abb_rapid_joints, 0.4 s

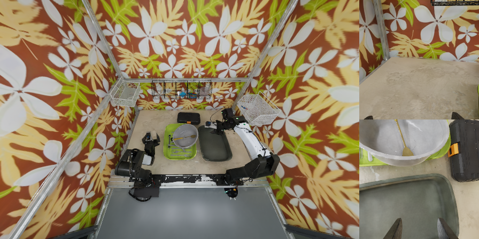R joints 9 83 82 -66 -24 -71, 311 -186 226, 29 45 -84, 96 -15 25, 42. L joints -7 85 7 68 -18 -3, 339 313 111, 97 19 -18, 19 -98 -1, 93. Camera -119 64 893, 63 0 -78, -1 -100 0
T_ROB_R: MoveAbsJ [9.1,83.0,82.5,-66.0,-24.0,-70.8], vmax, fine, tool0;
T_ROB_R: g_MoveTo 42.0;
T_ROB_L: MoveAbsJ [-7.2,84.9,6.5,68.3,-17.8,-3.0], vmax, fine, tool0;
T_ROB_L: g_MoveTo 93.2;

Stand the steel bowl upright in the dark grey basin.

T_ROB_R: MoveAbsJ [28.9,86.8,91.6,-77.8,-6.3,-92.9], vmax, fine, tool0;
T_ROB_R: g_MoveTo 42.1;
